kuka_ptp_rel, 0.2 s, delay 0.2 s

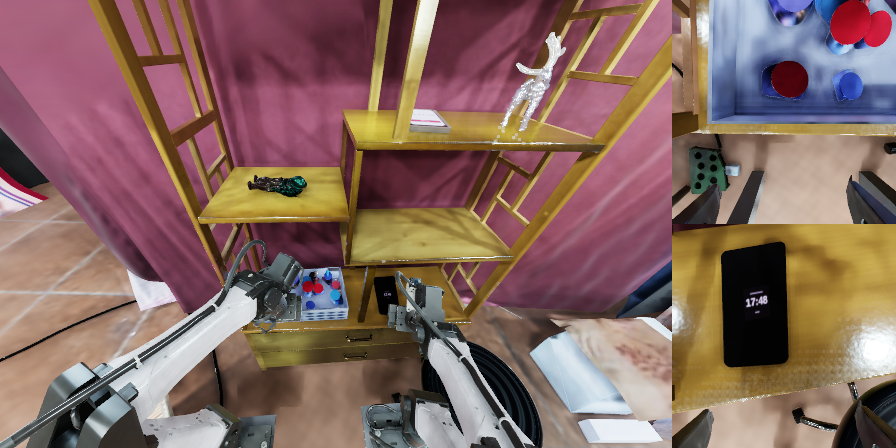R joints -12 53 26 -24 -1 -1, 253 -272 465, 62 -12 -78, -18 -98 0, 91. L joints -29 75 57 -54 -10 -27, 257 111 514, 37 0 -93, 0 -100 -1, 80. Camera -83 0 1107, 78 -8 -62, -8 -100 4

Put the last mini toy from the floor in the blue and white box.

R: GRIP(91.8)
L: PTP_REL {A1 -0.15, A2 0.05, A3 0.03, A4 -0.08, A5 -0.09, A6 -0.21}
L: GRIP(80.6)
